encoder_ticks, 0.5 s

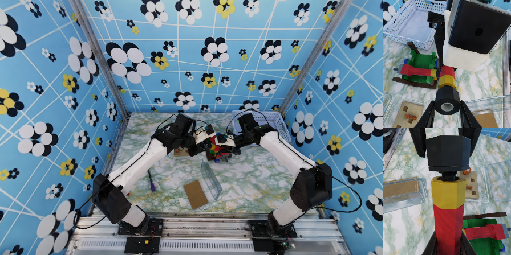R joints 20 94 81 -54 -43 -72, 309 -69 206, 4 74 -68, 98 11 18, 26. L joints -36 86 83 -44 28 28, 287 9 266, 23 -72 -66, -96 -29 -2, 28. Camera -124 65 896, 64 1 -77, 1 -100 0
2277,3123,2966,1439,1559,1226,26,1642,3027,2989,1550,2365,2363,28

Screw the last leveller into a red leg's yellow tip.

2280,3123,2970,1443,1547,1222,0,1631,3022,2975,1591,2363,3201,0
